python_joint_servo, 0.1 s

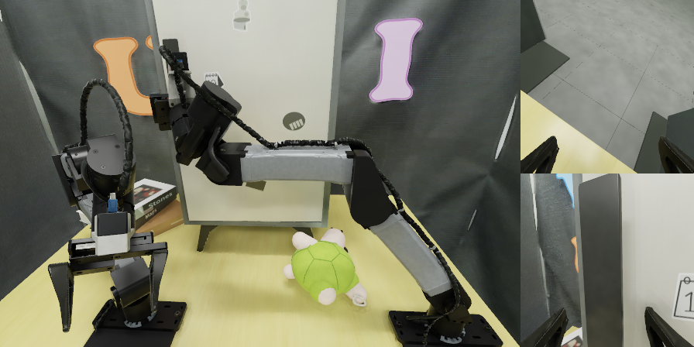R joints 86 131 130 38 56 -32, 178 230 482, 86 39 34, 42 -91 -2, 73. L joints -133 35 52 -53 21 -1, -186 218 266, -77 -31 -55, -50 84 22, 93. Camera -409 5 555, 91 8 -41, 8 -100 -3
right.servo_j([1.505, 2.282, 2.271, 0.670, 0.981, -0.551])
right.gripper.move(0.073)
left.servo_j([-2.321, 0.611, 0.903, -0.921, 0.360, -0.015])
left.gripper.move(0.093)

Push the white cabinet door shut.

right.servo_j([1.464, 2.311, 2.319, 0.610, 0.989, -0.558])
right.gripper.move(0.075)
